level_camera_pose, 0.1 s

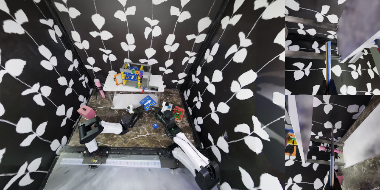R 84 640 408, -55 14 82, 28 96 2, 3. L 19 659 427, 56 -18 81, -28 -96 -2, 3. Camera 908, 2 77 64, 100 -2 0
R521660352445514582528596502003 L505665357556482581472404498003

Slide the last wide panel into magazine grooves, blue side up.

R521660352445514582528596502019 L505664357555481582471404497000
